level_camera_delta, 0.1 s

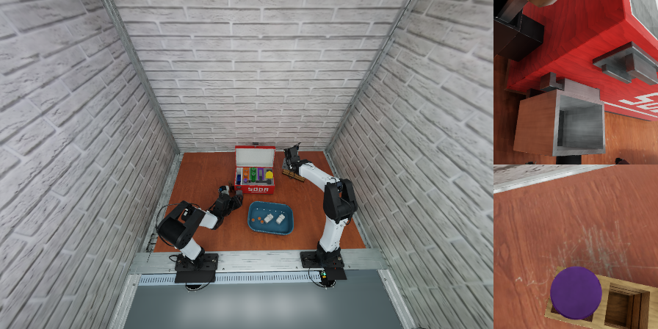R 280 769 633, 21 71 68, 96 0 -29, 52. L -46 856 438, 48 51 72, 73 -68 0, 44. Camera 906, 0 77 63, 100 0 0

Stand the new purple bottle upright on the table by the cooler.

R500500500500500500501 L497500498499499501501
